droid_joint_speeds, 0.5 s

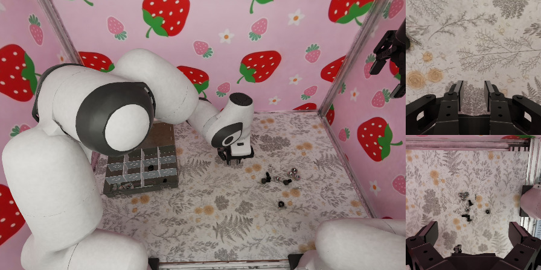R joints -4 -38 -6 -122 -4 84 35, 321 -385 519, 0 0 -100, -100 -1 0, 85. L joints -12 19 -30 -131 16 146 77, 387 -62 99, 0 -1 -100, -6 100 -1, 26. Camera -114 53 866, 64 0 -77, -2 -100 -2

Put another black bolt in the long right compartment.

[0.00, 0.00, 0.00, 0.00, 0.00, 0.00, 0.00, 0.00, -0.47, 0.52, 0.08, 0.69, 0.23, -0.25, -0.39, 0.69]
